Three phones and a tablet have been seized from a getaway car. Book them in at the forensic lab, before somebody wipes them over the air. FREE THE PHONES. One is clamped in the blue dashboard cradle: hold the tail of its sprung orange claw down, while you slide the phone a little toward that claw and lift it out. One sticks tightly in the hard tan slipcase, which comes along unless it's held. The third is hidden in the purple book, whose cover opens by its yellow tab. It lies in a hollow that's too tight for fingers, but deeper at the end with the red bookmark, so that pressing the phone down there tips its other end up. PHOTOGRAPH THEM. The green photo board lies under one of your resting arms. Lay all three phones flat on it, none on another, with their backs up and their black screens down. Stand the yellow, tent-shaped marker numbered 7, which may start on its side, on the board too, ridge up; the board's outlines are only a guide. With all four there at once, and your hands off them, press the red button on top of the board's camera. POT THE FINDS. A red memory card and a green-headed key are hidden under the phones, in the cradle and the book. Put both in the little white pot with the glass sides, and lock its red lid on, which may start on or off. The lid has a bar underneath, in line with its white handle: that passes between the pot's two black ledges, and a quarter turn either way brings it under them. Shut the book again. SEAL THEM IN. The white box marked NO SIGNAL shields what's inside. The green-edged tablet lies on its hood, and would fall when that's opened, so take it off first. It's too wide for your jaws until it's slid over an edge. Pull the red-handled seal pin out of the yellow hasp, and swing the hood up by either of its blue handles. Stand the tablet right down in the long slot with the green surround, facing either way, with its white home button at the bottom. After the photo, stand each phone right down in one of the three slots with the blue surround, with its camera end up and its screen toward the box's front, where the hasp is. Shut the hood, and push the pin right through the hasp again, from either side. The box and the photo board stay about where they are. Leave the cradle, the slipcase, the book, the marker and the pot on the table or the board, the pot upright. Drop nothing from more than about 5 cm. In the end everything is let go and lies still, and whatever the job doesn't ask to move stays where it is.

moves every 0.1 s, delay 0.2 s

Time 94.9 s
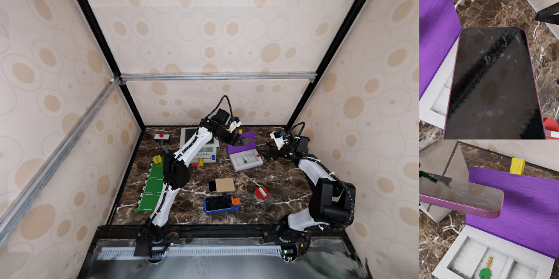C550 R574676380430540559569518570094 L539668383572569511557451434071

R473469472530484498500 L486454482482489481490
R472471471530484498500 L486454482482490481490
R468473470530484498500 L485454481483490481490
R468474471530485498500 L485455481483491481490
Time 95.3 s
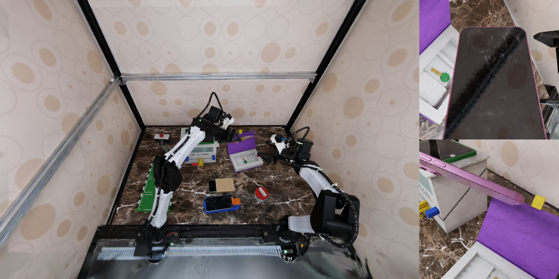C550 R569668373423526558560498580094 L534660378578562509558433454071

R467477471530486498500 L483460478482492481490
R467478471530486498500 L483463478482493481490
R467481471530487498500 L482468476481493482490
R467483472530488498500 L481470476482494482490
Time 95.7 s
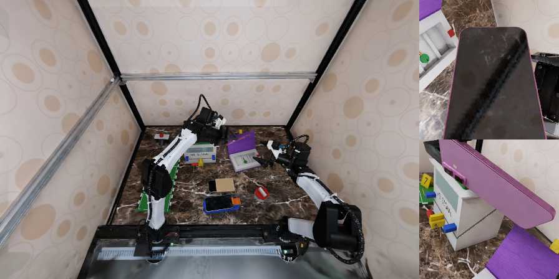C550 R559662366416514552548476584094 L528653373584553509554419477071

R467487472531489498500 L480473474481495483490
R467489474531489499500 L480475474481496483490
R468492475532490499500 L479479473481496483490
R469495478532490500500 L478484472480497484490
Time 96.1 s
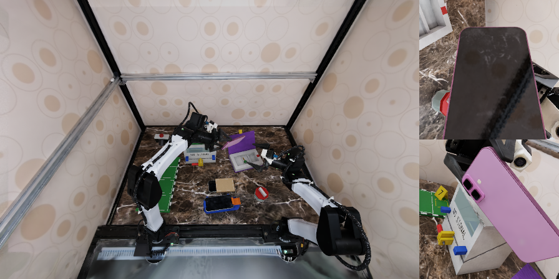C550 R548659358409503541535455582094 L521651366589545507545411501071

R470502480530490500500 L477489471480498484490
R471507481530491501500 L477491471480499485490
R473512484526492501500 L477496471479500485490
R476515486522492501500 L477498471479500486490
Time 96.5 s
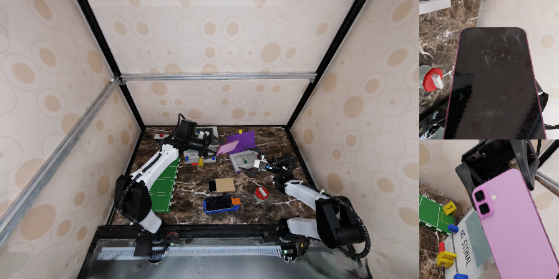C550 R537660352404495527523435572094 L513653358593536506534409525071

R486508491517496501500 L485494478486502489490
R492505493512498501500 L487495480488502490490
R496503494508499501500 L488496483490503491490
R495508494504499500500 L486501482489502492490
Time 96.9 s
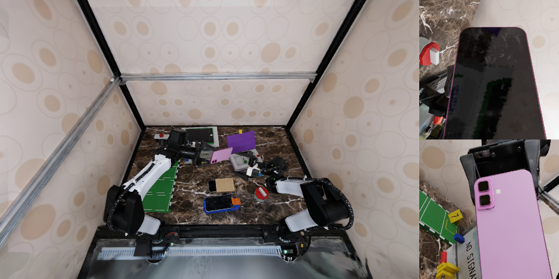C550 R530666349402492517517424563094 L506656352596529504524414544071

R496509495501499500500 L488499485490502493490
R497506495 L491498486492503494490
R499505496500500500500 L493497488494503494490
R500504496 L493498489495503495490
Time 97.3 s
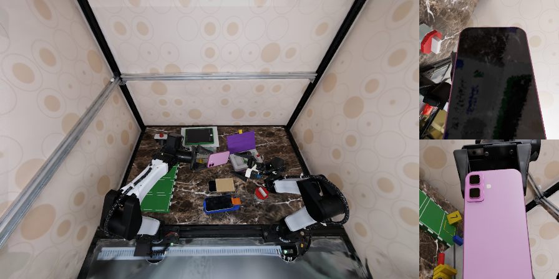C550 R528668349402492516516422561094 L502660348597525503520418554071

R500504495 L494498489495503496490
R499504496499500499500 L494497490496503496490
R499504496 L495497490496503496490
R500504496 L495498490496502496490
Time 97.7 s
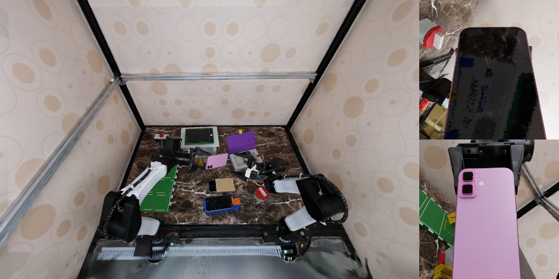C550 R528668349402492516516422561094 L501661347597524503518420558071

R500503495 L495498492496502497490
R500502495 L496496493498502497490
R500502496 L498494494498503497490
R500500498 L499494493498503497490
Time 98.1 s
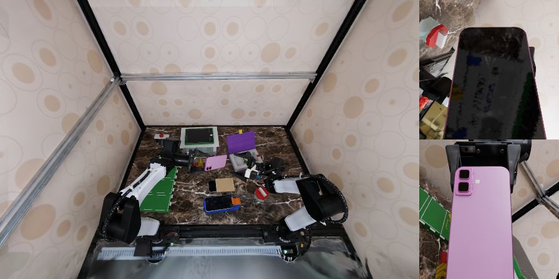C550 R528669349401493516515422561094 L499663346597524503517422560071

L499494492498503497490
L499494492498503497490
L499494492499503497490
L499494494499503497490
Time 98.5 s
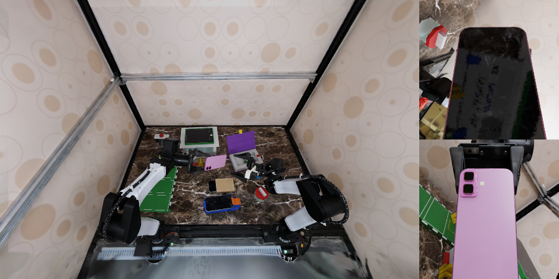C550 R528669348401493515515422561094 L499663346597524503517422560071

L499496496499502498490
L499499498
hold
hold
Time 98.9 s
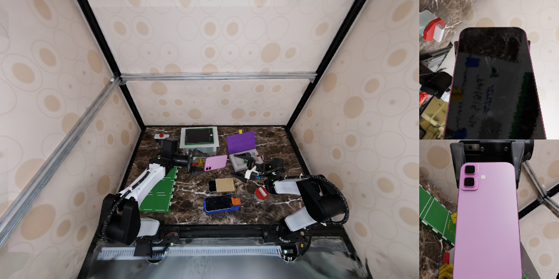C550 R528669348401493515515422561094 L499661345598521501516422560071

hold
hold
R498501503499502500500
R496501506498503500500
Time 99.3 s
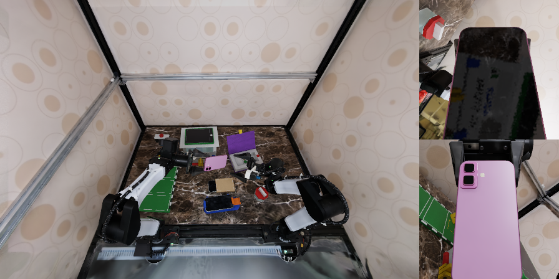C550 R528669348401493516515422561094 L499661345598521500516422560071

R487501508498504500500
R480500510498504500500
R471498511499503500500
R467495514
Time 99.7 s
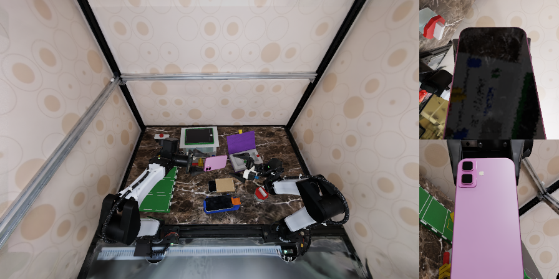C550 R526670348402493517516424563094 L499661344598521500516422561071

R469495514501502500500
R473495512
R479496510502501500500
R483496508
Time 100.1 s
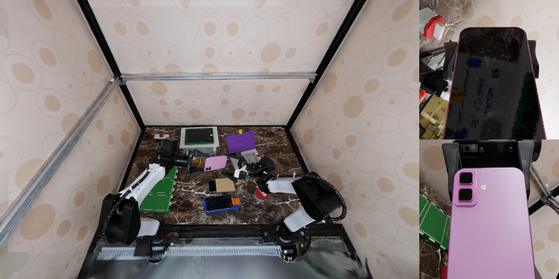C550 R516669349402493517516424563094 L499661344598521500517422561071

R489496507502500500500
R493496506
R495496506
R496496505
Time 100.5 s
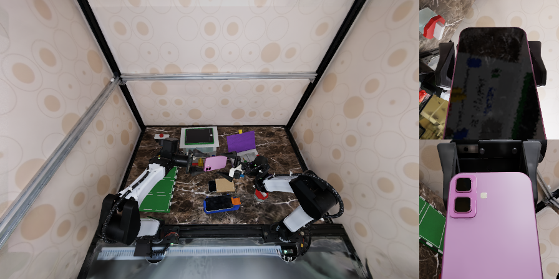C550 R511668349402494517515424563094 L499661344598521500517422561071

R496496505
R497496505
R497496505502499501491
R497496504502499501491
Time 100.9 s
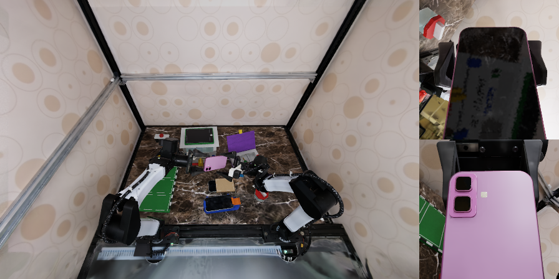C550 R511669350402494517515423563094 L499661344598521500517422561071

R499497502501499501482
R500498500501499501482
R500498499501499501482
R501497500501500501482
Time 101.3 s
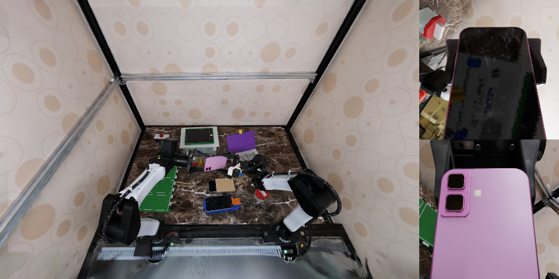C550 R510668351402494517515423562076 L499661344598521500516422560071

R501497500501500501491
R501497499501500501491
R501497500501500501491
R501497499
